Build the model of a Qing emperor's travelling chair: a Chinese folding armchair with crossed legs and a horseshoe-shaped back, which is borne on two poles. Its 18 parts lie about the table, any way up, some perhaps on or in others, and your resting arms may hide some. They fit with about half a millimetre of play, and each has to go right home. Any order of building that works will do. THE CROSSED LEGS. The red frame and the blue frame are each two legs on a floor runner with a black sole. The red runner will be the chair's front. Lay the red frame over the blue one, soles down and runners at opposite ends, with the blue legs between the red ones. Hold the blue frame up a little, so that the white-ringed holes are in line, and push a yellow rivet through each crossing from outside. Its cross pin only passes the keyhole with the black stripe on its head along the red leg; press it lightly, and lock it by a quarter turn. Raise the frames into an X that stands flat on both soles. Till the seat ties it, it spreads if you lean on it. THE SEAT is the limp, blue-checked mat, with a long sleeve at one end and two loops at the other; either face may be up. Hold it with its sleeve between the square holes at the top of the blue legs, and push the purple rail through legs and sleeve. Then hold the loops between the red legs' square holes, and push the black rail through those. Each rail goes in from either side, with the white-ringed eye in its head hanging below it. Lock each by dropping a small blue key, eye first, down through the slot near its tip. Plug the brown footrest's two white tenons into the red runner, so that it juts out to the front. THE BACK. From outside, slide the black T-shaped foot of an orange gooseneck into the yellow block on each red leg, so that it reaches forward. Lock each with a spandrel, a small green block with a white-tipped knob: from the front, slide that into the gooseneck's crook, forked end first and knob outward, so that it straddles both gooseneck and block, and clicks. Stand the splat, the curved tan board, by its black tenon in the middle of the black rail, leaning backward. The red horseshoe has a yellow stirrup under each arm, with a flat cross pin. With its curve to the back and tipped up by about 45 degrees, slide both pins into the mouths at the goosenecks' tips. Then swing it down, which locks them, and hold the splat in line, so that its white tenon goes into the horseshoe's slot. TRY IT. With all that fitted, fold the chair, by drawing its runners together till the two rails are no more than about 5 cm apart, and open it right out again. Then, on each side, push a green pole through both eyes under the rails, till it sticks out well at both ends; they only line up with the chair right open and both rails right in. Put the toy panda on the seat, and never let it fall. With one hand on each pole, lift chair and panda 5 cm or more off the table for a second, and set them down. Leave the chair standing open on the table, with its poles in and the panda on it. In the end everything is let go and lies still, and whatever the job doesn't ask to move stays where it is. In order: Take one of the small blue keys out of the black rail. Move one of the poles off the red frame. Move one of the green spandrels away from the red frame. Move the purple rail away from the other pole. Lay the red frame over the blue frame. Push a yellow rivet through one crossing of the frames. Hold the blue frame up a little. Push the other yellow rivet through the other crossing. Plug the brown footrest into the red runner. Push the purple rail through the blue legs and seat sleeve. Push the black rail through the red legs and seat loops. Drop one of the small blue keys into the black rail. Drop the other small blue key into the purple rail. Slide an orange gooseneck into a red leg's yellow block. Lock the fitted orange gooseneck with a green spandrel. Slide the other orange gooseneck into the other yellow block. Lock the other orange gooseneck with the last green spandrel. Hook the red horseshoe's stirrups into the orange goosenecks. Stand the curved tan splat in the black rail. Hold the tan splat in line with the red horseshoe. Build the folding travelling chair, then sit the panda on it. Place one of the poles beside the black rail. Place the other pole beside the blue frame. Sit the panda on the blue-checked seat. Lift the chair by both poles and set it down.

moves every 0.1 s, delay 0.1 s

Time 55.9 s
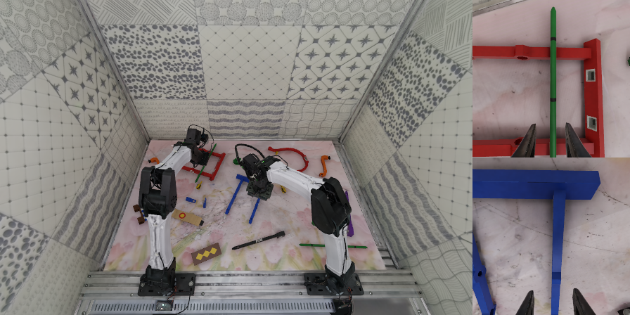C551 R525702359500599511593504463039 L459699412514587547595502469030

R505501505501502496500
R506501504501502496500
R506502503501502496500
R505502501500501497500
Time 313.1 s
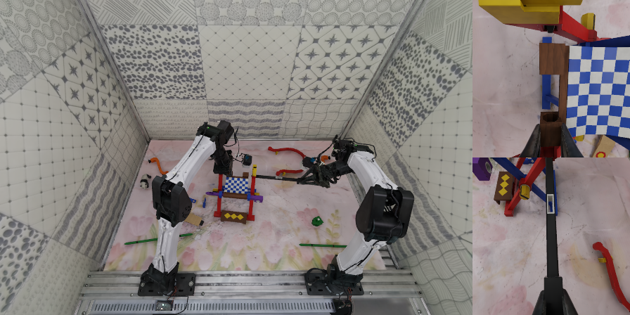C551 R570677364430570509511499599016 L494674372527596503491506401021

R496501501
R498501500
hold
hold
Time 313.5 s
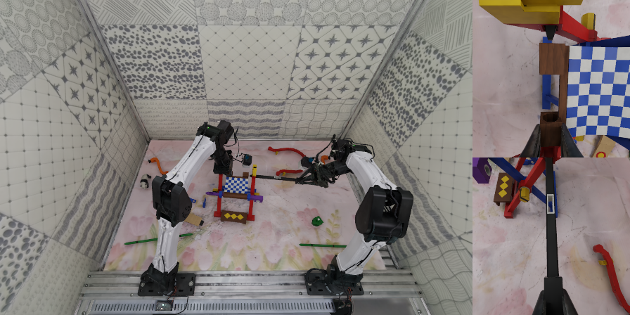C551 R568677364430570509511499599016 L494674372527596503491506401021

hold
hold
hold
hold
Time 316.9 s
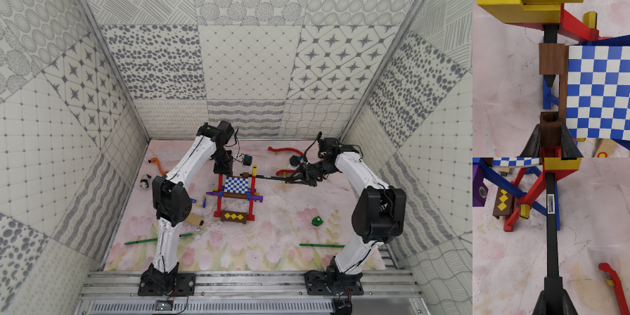C551 R558677365429570507511501599016 L494675372526596504490506401021

hold
hold
hold
R497500501
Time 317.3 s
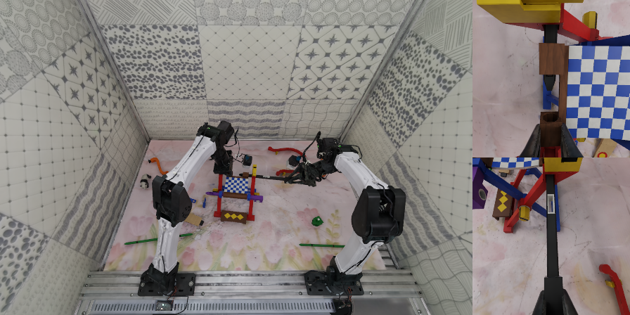C551 R557677365429570507511501599016 L494675372526596504490506401021

R493500502
R491500502
R490500502
R490500502
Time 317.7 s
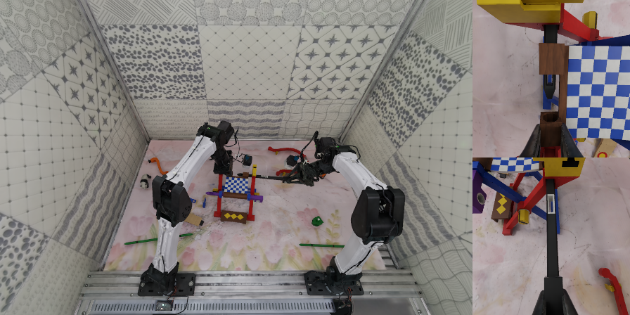C551 R555677366429570508511500599016 L494675372526596504490506401021

R490500502
R490500502
R490500502
R490500502
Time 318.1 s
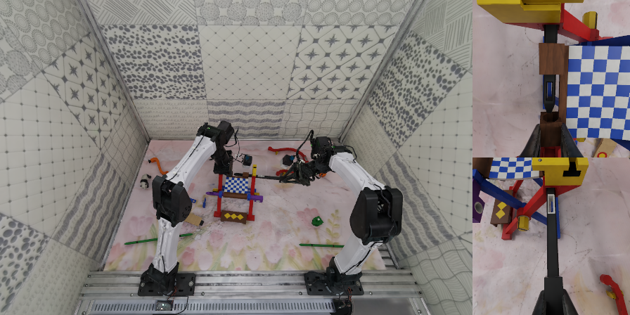C551 R551677366429570508511500599016 L494675372526596503490506401021

R491500502
R493500502
R493500502
R493500502
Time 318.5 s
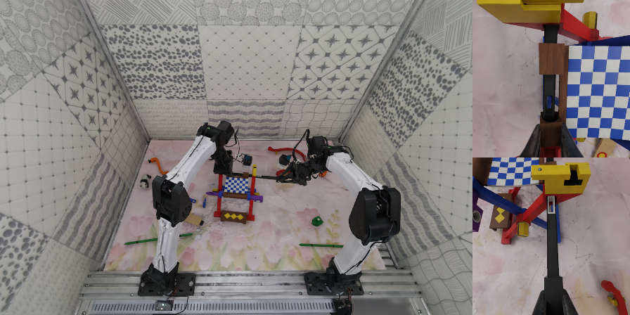C551 R548677366429570508511501599016 L494675372526596503491506401021

R493500502
R495500502
R496501501
R496501501
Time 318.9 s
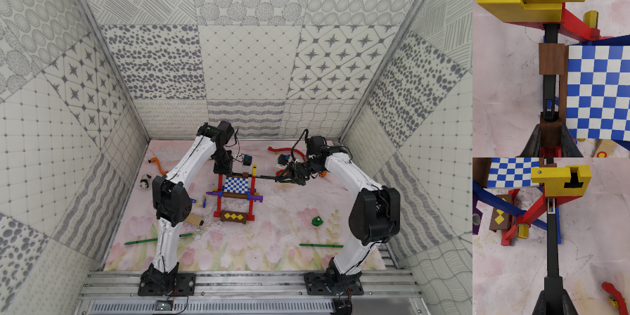C551 R547677366429570508512501599016 L494675372526597504491506401021

R496501501
R496501501
R496501501
R496501501
R497501501
R497501501
hold
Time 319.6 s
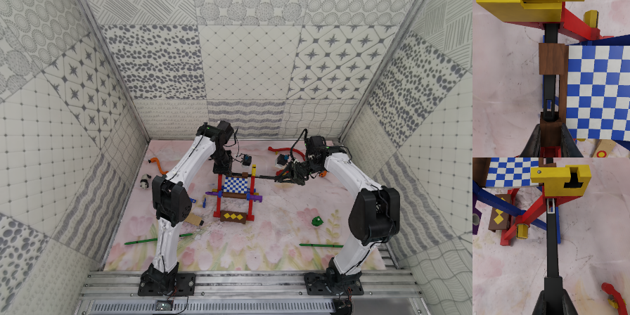C551 R547677367429570508512500599016 L493675372525597503491506401021

hold
L502499501
L502499501
R496501501 L502499501
R492500501 L502499501
R489500502 L502499501
R487500502 L503499501
R485500502 L505499501
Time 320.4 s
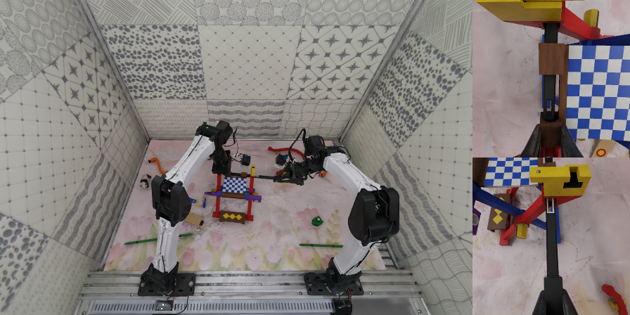C551 R545677367430571508512500599016 L492675372525597503491505401021

R483499502 L506499501
R481499503 L508499501
R479499503500498503490 L509499501
R481499503500498503490 L510499501500500497490
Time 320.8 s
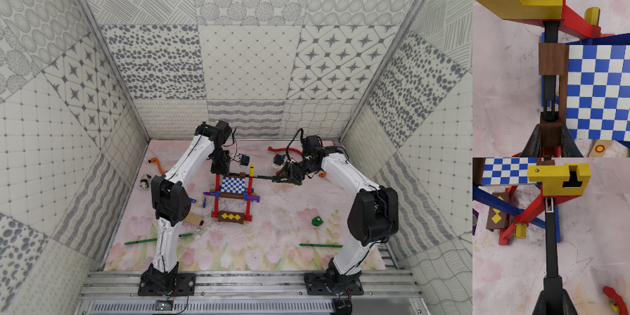C551 R544678367431572509513500599016 L490675372522597503491505401021

R480498504500498503490 L512499500500500496490
R479498504500498503490 L513499500500501495490
R480498504500498503490 L515499500500501494490
R478499505500498503490 L516499500500501494490
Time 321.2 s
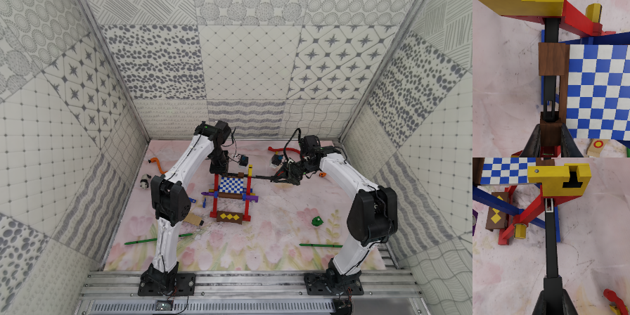C551 R542678367432572509513500599016 L489675372520598503492505400021

R477498505500498504490 L518498500500501493490
R476498505500498504490 L518498500500501493490
R478498505501498505490 L520498501500501493490
R479499505501498505490 L521498500500501492490
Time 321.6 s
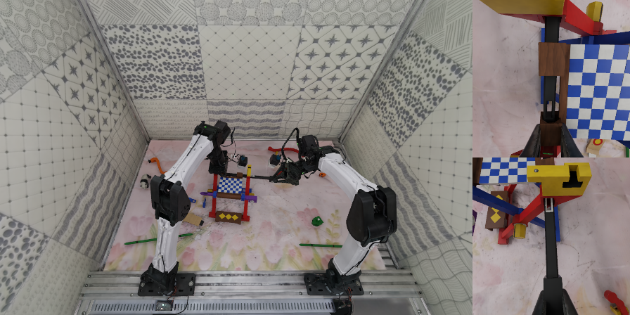C551 R541678367432573509513500599016 L488675372519598503492504400021

R481499505501498505490 L522498501501501492490
R482499505500498505490 L524498501500501491490
R483499505500498505490 L524498501500501491490
R483499505500498505490 L525498501500502491490
R483499505500498505490 L525498501500502490490
R483499505501498505490 L525498501500501490490
R483499505501498505490 L525498501501501490490
R483499505501498505490 L525498501501501490490
R483499505501498505490 L525498501500501490490
R483498505501498505490 L525498501500502490490
R483498505501498505490 L525498501500501490490
R488499505501498505490 L525498501501501490490
R492498504501498505490 L525498501501501490490
R497499503501498505490 L525498501500502490490
R502499503501498505490 L525498501500502490490
R506499502501498505490 L525498501500501490490
R510499501501498505490 L525498501500501490490
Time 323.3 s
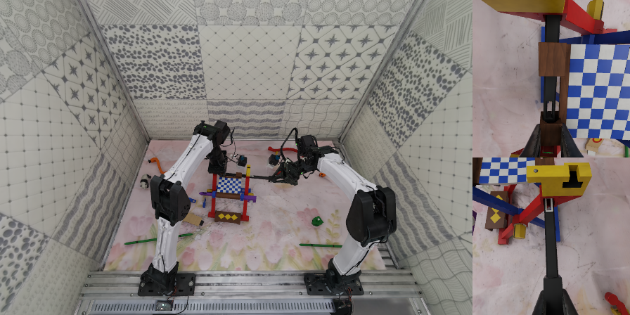C551 R540678367433573509513500599016 L487675372517598503492504400021

R513498501501498505490 L524498501500501491490
R516498501500498504490 L516499502500501493490
R515498500501498503490 L512500502500501493490
R515497500501498503490 L508500501499500494490
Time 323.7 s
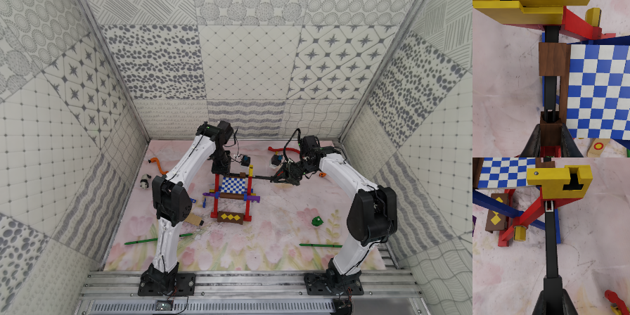C551 R542678367431572508513501599016 L491675372521598503491505401021

R515497500501498503490 L505500501499500496490
R515497499501498503490 L502500501
R513497499501498503490
R510497499500499503490 L497500500
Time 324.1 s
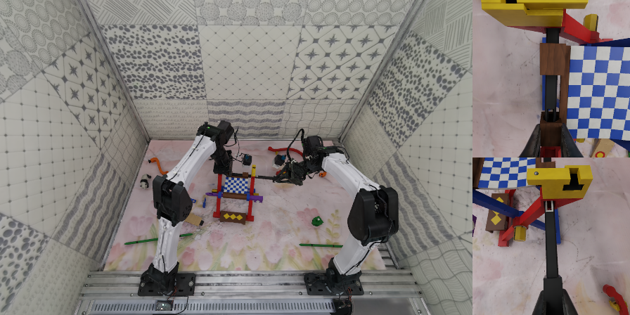C551 R545678367431572508512501599016 L494675372526597502491505400021

R508497499500499503490 L496500500
R507497499500499503490 L495500501
R507497499 L495500501
R508497500 L495500500
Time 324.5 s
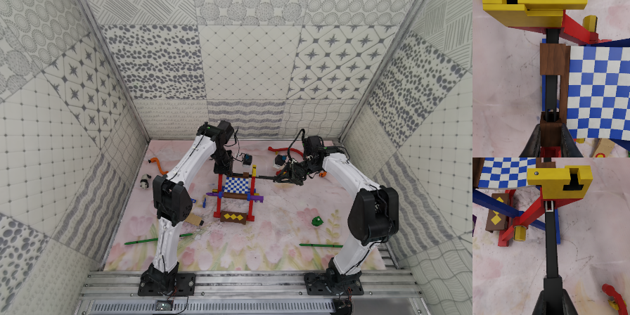C551 R545678367431572508512500599016 L494675372527596502491505400020

R505497499500499503490 L495500501
R504498499 L494501501
R502498500 L492501501501500503490
L492501501501499504490
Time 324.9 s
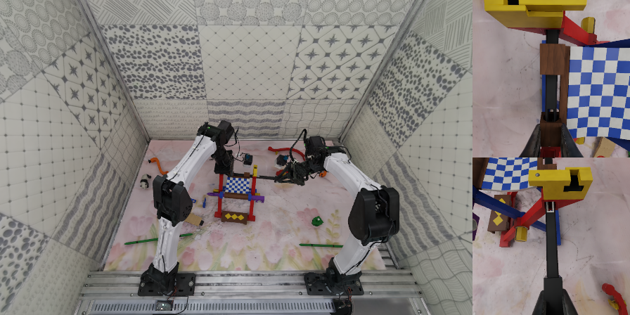C551 R546677366430571508511500599016 L495674372529596501491504401020

L491501501501499504490
L491501501501499504490
L491502501501499504490
L492501501501500504490
L493501500501500504490
L496501500501500503490
L498500500500500501490
L499500500500500501514
L498500500500500501507
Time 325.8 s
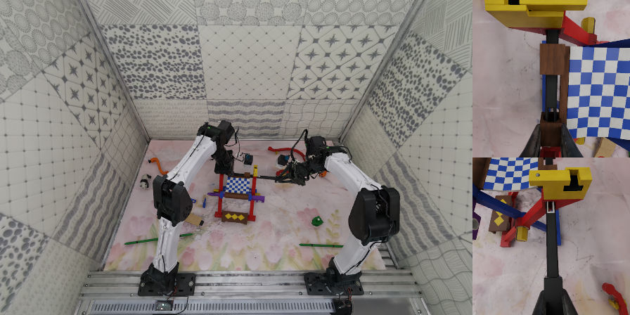C551 R547677366429570507511500599016 L495674372529596502491504401020

L498500500500500501506
L498500499
hold
hold
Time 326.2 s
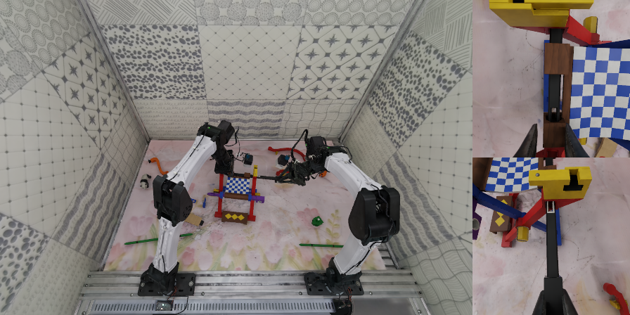C551 R547677366429570507511501599016 L495674372529596502491505401028

hold
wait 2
R497500500
R494500501501500499490
R493500501 L499502499
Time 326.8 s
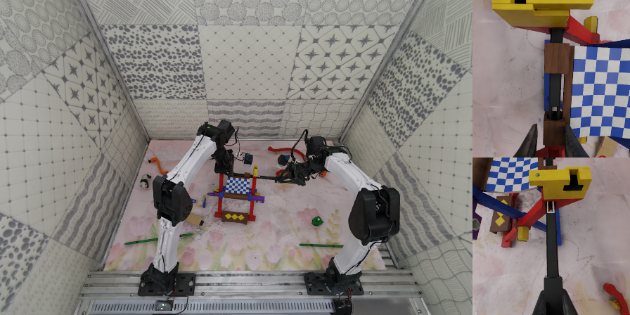C551 R547677366429570507511501599016 L495674372529596503491506401028

R491500502501501498490 L500502499
R489500502 L500502499
R488500502501501497490 L500502499
R492500501501501497490
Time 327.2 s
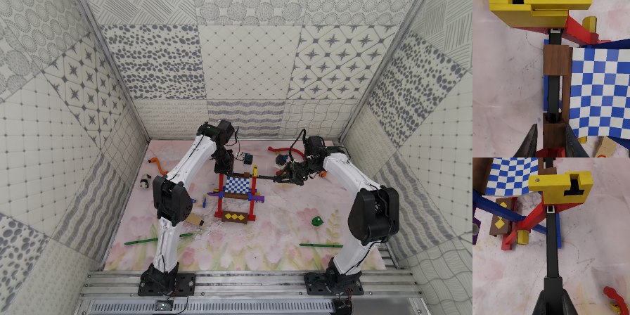C551 R545677366429570507511501599016 L495674372528596503491505401028

R495500501500501497490
R498500501500501497490
R499500501501500497490
R499500501501500497490
